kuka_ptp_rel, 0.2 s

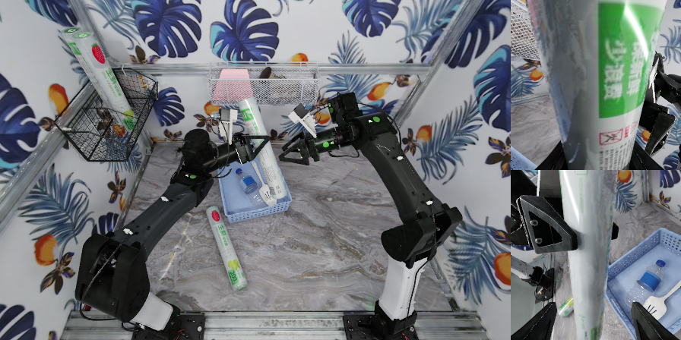R joints 19 116 130 -68 -57 -22, 390 -29 339, 3 90 -43, 88 -24 -42, 73. L joints -19 92 71 24 41 -38, 417 44 365, 50 -87 5, -72 -38 59, 48. Camera -56 61 808, 63 0 -78, 0 -100 0

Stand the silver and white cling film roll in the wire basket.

R: PTP_REL {A1 -3.73, A2 0.55, A3 4.20, A4 -6.53, A5 -2.46, A6 -6.18}
R: GRIP(74.0)
L: PTP_REL {A1 2.03, A2 -2.21, A3 -0.83, A4 -2.24, A5 -0.43, A6 1.61}
L: GRIP(5.2)
